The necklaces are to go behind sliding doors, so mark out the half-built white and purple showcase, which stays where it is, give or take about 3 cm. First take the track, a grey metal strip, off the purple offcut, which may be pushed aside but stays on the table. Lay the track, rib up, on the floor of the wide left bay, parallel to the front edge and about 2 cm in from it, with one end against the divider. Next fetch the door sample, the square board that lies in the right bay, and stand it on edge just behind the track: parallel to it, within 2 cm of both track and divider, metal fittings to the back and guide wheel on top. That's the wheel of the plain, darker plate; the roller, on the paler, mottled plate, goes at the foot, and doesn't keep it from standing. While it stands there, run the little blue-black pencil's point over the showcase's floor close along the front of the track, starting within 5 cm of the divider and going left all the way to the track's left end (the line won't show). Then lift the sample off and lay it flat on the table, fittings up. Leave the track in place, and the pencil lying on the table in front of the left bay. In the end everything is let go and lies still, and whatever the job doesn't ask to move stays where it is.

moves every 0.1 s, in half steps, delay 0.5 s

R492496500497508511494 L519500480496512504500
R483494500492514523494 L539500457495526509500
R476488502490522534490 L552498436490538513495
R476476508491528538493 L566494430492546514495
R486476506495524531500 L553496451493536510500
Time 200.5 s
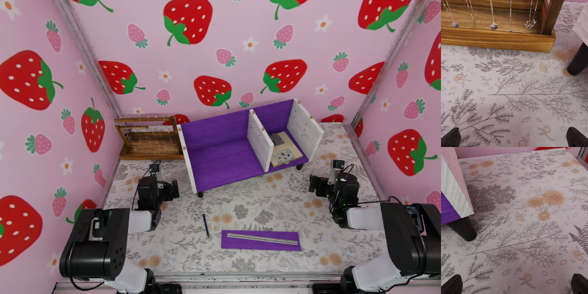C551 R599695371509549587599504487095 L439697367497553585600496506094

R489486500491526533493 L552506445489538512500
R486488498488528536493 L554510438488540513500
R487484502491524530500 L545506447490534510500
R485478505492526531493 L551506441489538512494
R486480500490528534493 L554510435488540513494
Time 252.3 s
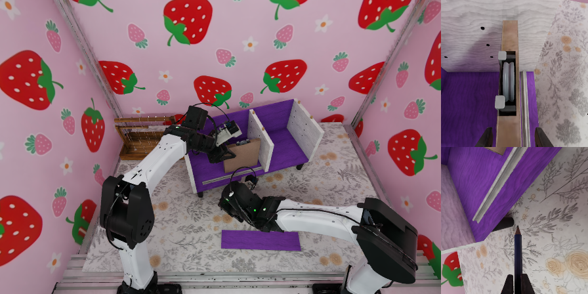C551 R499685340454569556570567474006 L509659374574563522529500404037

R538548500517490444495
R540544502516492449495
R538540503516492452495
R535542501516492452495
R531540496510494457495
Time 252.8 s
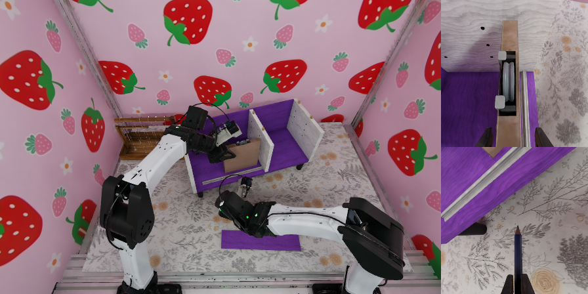C551 R503692340472572564589545489006 L509659374574563522529500404037

R531536496510494460495
R532536498512494459495
R532538498512494456495
R534542496512494456495
R531536496508496463495
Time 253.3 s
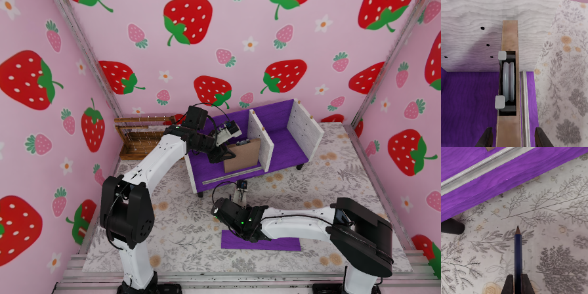C551 R506696341483570569597526498006 L509659374574563522529500404037

R528528496505498472495
R525524497504498476495
R524524495502500477495
R524526495501500479495
R522526494500500480495
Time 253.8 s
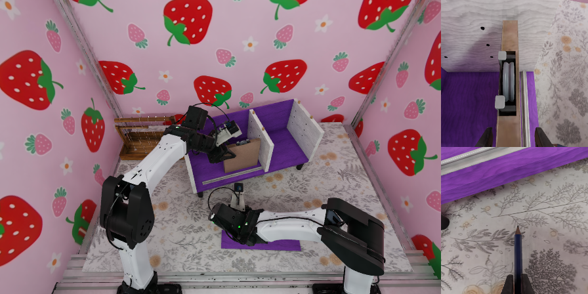C551 R508698341490568573599512503006 L509659374574563522529500404037

R520524494500500483495
R514516497500500489495
R510508498501500493495
R506504500
R504504498
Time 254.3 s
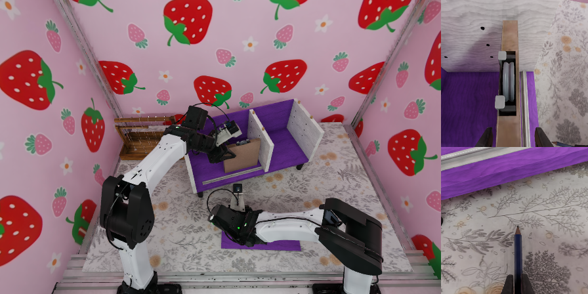C551 R509699341493567574600507504006 L509659374574563522529500404037

R503504497
R503504497
R501504499
R501504499
R501504499
